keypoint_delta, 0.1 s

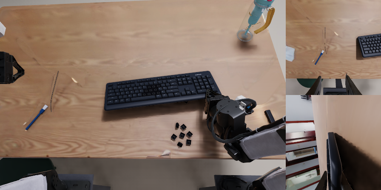R 204 664 323, -8 42 90, 5 91 -42, 18. L -349 404 271, 1 89 45, 100 1 -3, 38. Camera 720, -5 90 44, 100 6 0

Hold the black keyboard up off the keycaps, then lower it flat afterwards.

R497472510499506498498497501 L502501498496501500505501499
